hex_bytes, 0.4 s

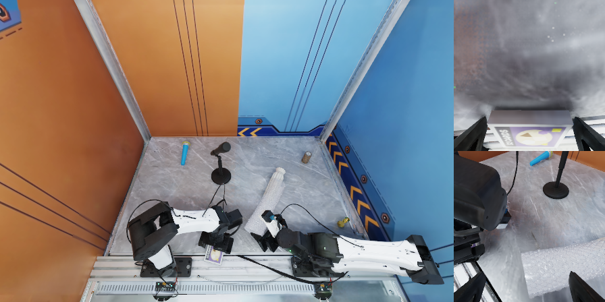R 134 758 252, -59 55 59, 71 -1 71, 92. L -50 894 204, -6 98 -21, 97 1 -24, 92. Camera 909, 0 76 65, 100 0 0

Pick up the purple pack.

8008008008008008000058068047FC7FC8028070C7
